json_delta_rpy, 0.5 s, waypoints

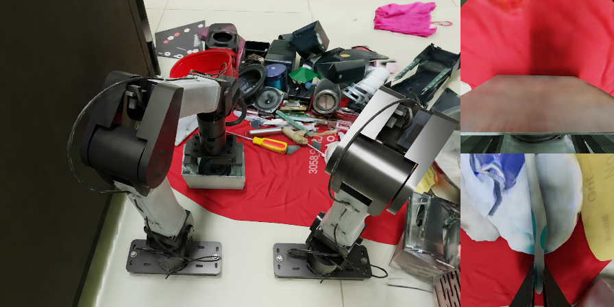R 185 -292 24, 16 -4 -99, -24 -97 0, 12. L 212 80 50, -2 1 -100, -2 -100 -1, 86. Camera -241 16 705, 60 3 -80, 3 -100 -2

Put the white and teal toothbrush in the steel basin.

{"right": {"position": {"x": 1.2, "y": -1.0, "z": 8.9}, "rotation": {"roll": -0.2, "pitch": -0.3, "yaw": 0.0}, "grip": 0.00}, "left": {"position": {"x": 0.6, "y": -0.4, "z": 31.7}, "rotation": {"roll": 0.3, "pitch": -0.3, "yaw": 0.3}, "grip": 0.93}}
